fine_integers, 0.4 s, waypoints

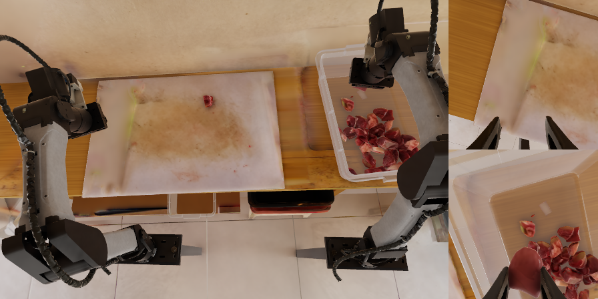R 445 -301 176, 32 -8 -95, -16 -99 3, 33. L 313 418 209, 38 13 -91, 33 -95 1, 49. Camera -6 22 872, 34 7 -94, 2 -100 -7
44457,-30090,17567,30343,-2361,5023,3283,31291,41818,20928,-29716,-5000,-6286,4883

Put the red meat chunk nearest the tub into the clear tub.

48650,-40010,11567,30610,-1738,5044,3042,31367,41847,20914,-29626,-5063,-6281,4964
